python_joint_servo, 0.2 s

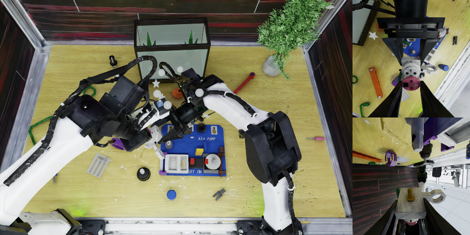R joints 31 124 96 -60 -68 91, 274 43 146, -47 80 -37, -86 -50 0, 48. L joints -38 87 82 -65 8 21, 253 79 203, 18 -32 -93, -87 -50 0, 33. Camera 4 -5 857, 42 -1 -91, 0 -100 1
right.servo_j([0.536, 2.163, 1.674, -1.054, -1.193, 1.592])
right.gripper.move(0.048)
left.servo_j([-0.672, 1.511, 1.430, -1.133, 0.143, 0.361])
left.gripper.move(0.033)

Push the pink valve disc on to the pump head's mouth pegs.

right.gripper.move(0.036)
left.servo_j([-0.675, 1.519, 1.415, -1.110, 0.138, 0.356])
left.gripper.move(0.027)
